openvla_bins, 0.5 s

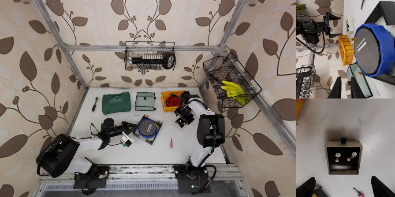R 253 156 908, 0 62 78, 65 60 -47, 92. L -86 189 816, 90 -13 42, -24 66 71, 16. Camera 885, 0 -63 -78

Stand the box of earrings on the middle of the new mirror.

128 128 128 128 128 128 249 128 128 128 127 128 128 43
